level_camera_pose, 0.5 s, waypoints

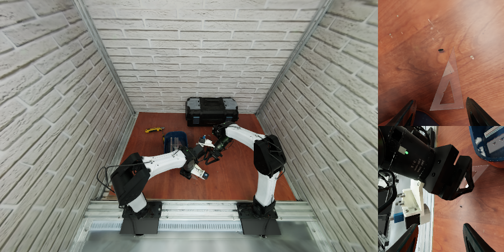R 108 661 276, -64 54 -55, -2 71 71, 55. L 16 744 245, 12 99 5, -49 10 -87, 67. Camera 799, 1 78 63, 100 -1 0
R527665319436554445498571571055 L504686311512599505451510413067

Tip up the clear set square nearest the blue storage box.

R527665319436553444498571570056 L504688309510599502450507414065
